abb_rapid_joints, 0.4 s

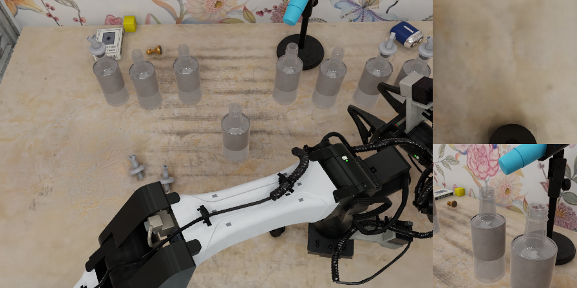R joints -7 112 36 77 -46 0, 438 -236 132, 78 63 0, 63 -78 1, 74. L joints -64 140 124 -66 5 35, 212 -159 34, -1 -16 -99, -99 16 -2, 45. Camera -8 0 705, 52 5 -85, 3 -100 -4
T_ROB_R: MoveAbsJ [-7.3,112.5,35.6,77.2,-45.8,-0.4], vmax, fine, tool0;
T_ROB_R: g_MoveTo 74.0;
T_ROB_L: MoveAbsJ [-63.5,140.2,124.4,-66.3,4.9,34.9], vmax, fine, tool0;
T_ROB_L: g_MoveTo 44.7;

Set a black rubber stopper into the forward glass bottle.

T_ROB_R: g_MoveTo 75.4;
T_ROB_L: MoveAbsJ [-63.7,141.3,123.8,-65.9,4.6,34.3], vmax, fine, tool0;
T_ROB_L: g_MoveTo 6.2;
